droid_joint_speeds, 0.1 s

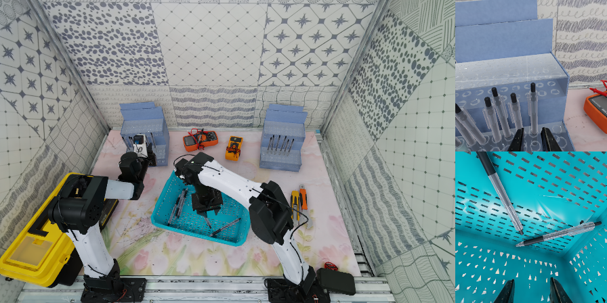R joints 52 122 111 -88 -3 40, 226 -9 114, -16 -11 -98, 20 -98 7, 32. L joints -6 110 48 56 -6 4, 519 275 142, 99 1 -13, 0 -100 -6, 18. Camera -115 -67 888, 63 0 -78, 0 -100 1

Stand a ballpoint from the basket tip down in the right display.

[0.00, -0.14, -0.20, 0.07, 0.05, 0.74, 0.65, 0.00, 0.00, 0.00, 0.00, 0.00, 0.00, 0.81]
